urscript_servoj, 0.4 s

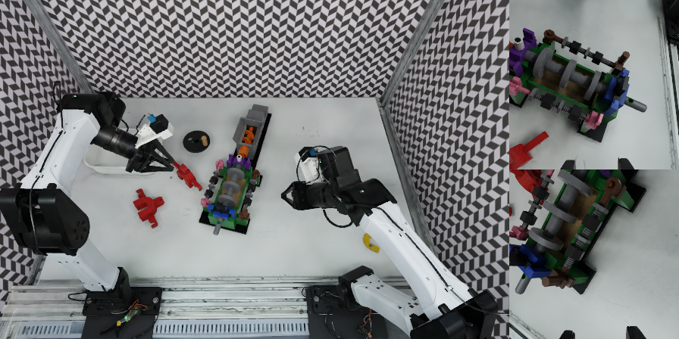R joints 23 58 52 -47 -21 17, 226 -143 186, 36 54 -76, 31 -84 -45, 29. L joints -1 99 96 -93 51 79, 289 169 241, -9 -78 -62, -96 -9 26, 24. Camera -119 -39 880, 52 -1 -85, -1 -100 1
servoj([0.3998, 1.0173, 0.9153, -0.8233, -0.3627, 0.3002]) # right
rq_move(186) # right
servoj([-0.0231, 1.7336, 1.6777, -1.6219, 0.8907, 1.3793]) # left
rq_move(196) # left

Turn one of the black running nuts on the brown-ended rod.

servoj([0.1445, 1.0874, 0.7331, -0.6284, -0.8595, 0.3165]) # right
rq_move(185) # right
servoj([-0.0235, 1.7313, 1.6724, -1.6703, 0.8922, 1.3781]) # left
rq_move(194) # left
